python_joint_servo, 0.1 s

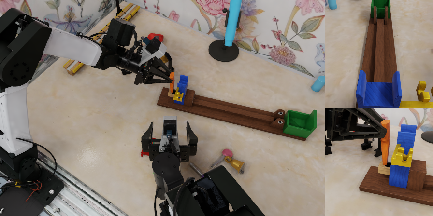R joints 59 116 34 74 28 3, 299 38 83, 85 51 -13, 51 -86 2, 93. L joints -4 113 62 12 63 35, 429 123 111, 28 -91 -29, -95 -30 1, 23. Camera -7 -140 714, 46 30 -83, 54 -84 -1
right.servo_j([1.036, 2.023, 0.587, 1.290, 0.485, 0.056])
right.gripper.move(0.093)
left.servo_j([-0.071, 1.973, 1.090, 0.203, 1.108, 0.613])
left.gripper.move(0.023)

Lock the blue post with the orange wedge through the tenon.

left.servo_j([-0.079, 1.984, 1.101, 0.229, 1.134, 0.601])
left.gripper.move(0.000)
